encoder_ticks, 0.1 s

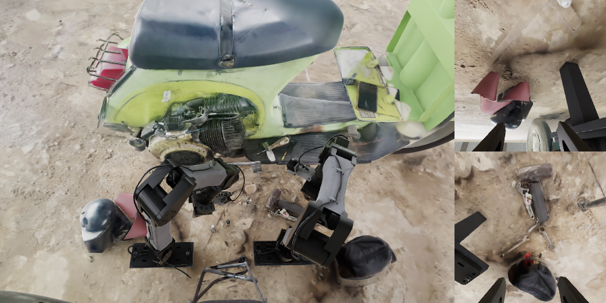R joints -29 75 58 -73 1 -79, 180 -305 303, 0 0 -100, 77 -64 0, 55. L joints -46 102 55 -68 -12 26, 156 108 209, -13 46 -88, -96 -27 1, 55. Camera -155 8 1142, 51 -2 -86, -2 -100 2
1716,2897,2710,1217,2055,1149,55,1524,3203,2675,1270,1909,2344,55

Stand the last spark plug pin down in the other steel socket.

1716,2897,2710,1217,2055,1149,55,1523,3184,2676,1281,1918,2354,56
